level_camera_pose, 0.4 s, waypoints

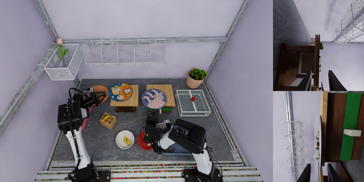R 105 760 456, 25 1 97, 1 100 -1, 30. L -242 762 611, 80 0 60, -1 -100 2, 30. Camera 887, -1 77 64, 100 1 0
R526690364525501597501600499030 L439691403580500560499400502030

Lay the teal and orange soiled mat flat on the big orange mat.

R527691370525501597501600499030 L445691407580501560499400503030
